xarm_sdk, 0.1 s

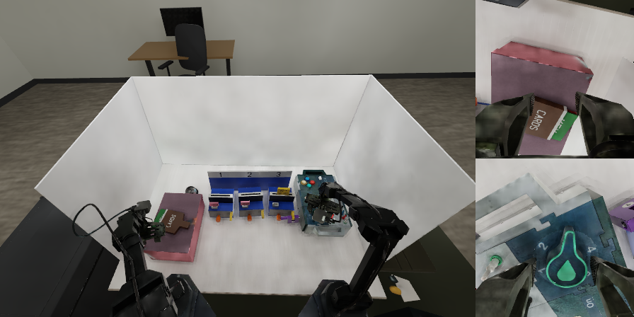R 368 -309 110, -2 0 -100, 45 89 -1, 55. L 179 406 228, 9 2 -100, -19 98 0, 49. Camera -123 36 1010, 69 4 -72, 3 -100 -3
right.set_servo_cartesian([367.6, -309.4, 110.4, -179.5, -1.0, 153.1])
right.set_gripper_position(700)
left.set_servo_cartesian([179.2, 406.3, 228.1, 179.9, 5.1, -169.3])
left.set_gripper_position(631)

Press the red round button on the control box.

right.set_servo_cartesian([387.6, -309.5, 138.5, -181.6, 2.2, 140.2])
right.set_gripper_position(711)
left.set_servo_cartesian([179.2, 406.3, 228.1, 179.9, 5.1, -169.2])
left.set_gripper_position(634)
